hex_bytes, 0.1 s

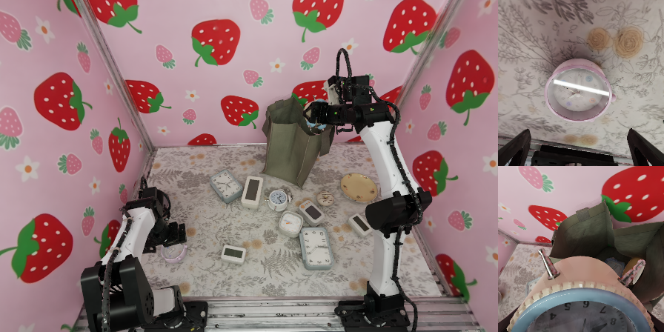R 219 523 674, -41 56 72, 91 33 26, 82. L -292 795 326, 1 100 0, 96 -1 26, 95. Camera 886, -2 76 65, 100 2 0

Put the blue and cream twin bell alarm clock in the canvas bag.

85F86C8397F589474690F800800800800800800001
